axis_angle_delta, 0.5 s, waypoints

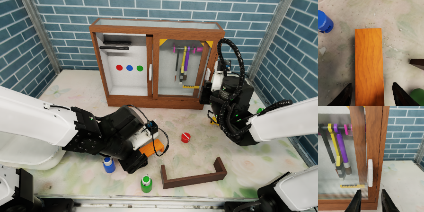R 370 -204 193, 100 -1 -9, -1 -100 1, 30. L 164 40 35, 29 -40 -87, -81 -59 0, 63. Camera -118 -12 522, 74 -2 -68, 1 -100 3

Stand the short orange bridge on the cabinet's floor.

right position: 0.0 0.0 0.0; rotation: 0.29 -0.93 0.21 0.1; gripper: 2.9
left position: 0.2 0.0 0.1; rotation: -0.66 -0.67 -0.35 0.4; gripper: 0.0
